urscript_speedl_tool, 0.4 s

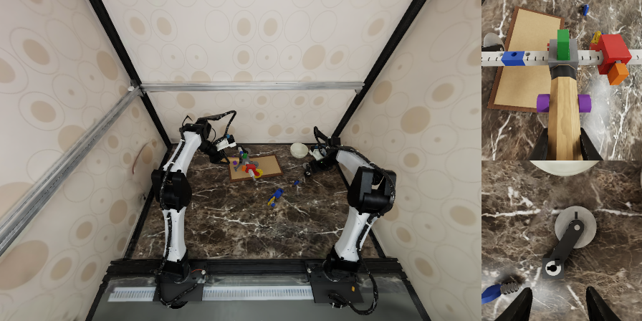R 418 726 529, -11 94 31, 97 4 23, 52. L -70 602 494, 64 77 3, 26 -18 -95, 28. Camera 799, 0 77 63, 100 0 0

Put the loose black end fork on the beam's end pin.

speedl(in_tool([-0.001, 0.003, 0.028, 0.00, -0.01, 0.01]), a=5) # right
rq_move(114) # right
speedl(in_tool([0.000, 0.000, 0.000, 0.00, 0.00, 0.00]), a=5) # left
rq_move(255) # left
